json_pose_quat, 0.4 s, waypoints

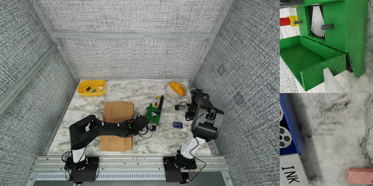R 298 -418 74, 0 0 -100, 95 -30 0, 58. L 282 -83 75, 74 -33 -59, -54 24 -81, 0. Camera -125 -52 873, 63 -1 -78, 0 -100 0
{"right": {"position": [0.298, -0.418, 0.074], "rotation": [0.002, 0.807, 0.591, -0.001], "gripper": 0.058}, "left": {"position": [0.282, -0.083, 0.075], "rotation": [0.249, -0.484, 0.749, -0.379], "gripper": 0.000}}

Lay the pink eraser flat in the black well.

{"right": {"position": [0.325, -0.459, 0.078], "rotation": [-0.001, 0.828, 0.561, -0.004], "gripper": 0.062}, "left": {"rotation": [0.248, -0.484, 0.749, -0.379]}}
